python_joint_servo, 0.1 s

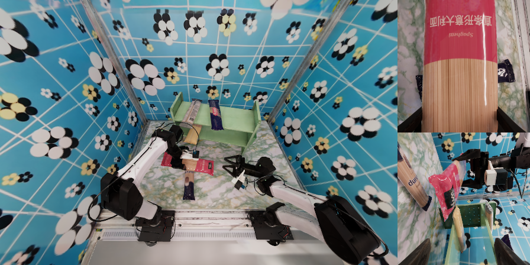R joints 21 69 16 49 -51 -87, 230 -74 194, 30 95 -4, 13 0 99, 77. L joints -19 89 79 -75 24 78, 245 144 175, -8 -40 -91, -99 15 2, 73. Camera -45 66 794, 64 1 -77, 0 -100 -1
right.servo_j([0.374, 1.210, 0.278, 0.861, -0.895, -1.517])
right.gripper.move(0.077)
left.servo_j([-0.336, 1.547, 1.371, -1.317, 0.425, 1.363])
left.gripper.move(0.073)

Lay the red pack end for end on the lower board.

right.servo_j([0.397, 1.307, 0.251, 1.046, -1.001, -1.586])
left.servo_j([-0.330, 1.536, 1.407, -1.325, 0.521, 1.381])
left.gripper.move(0.053)
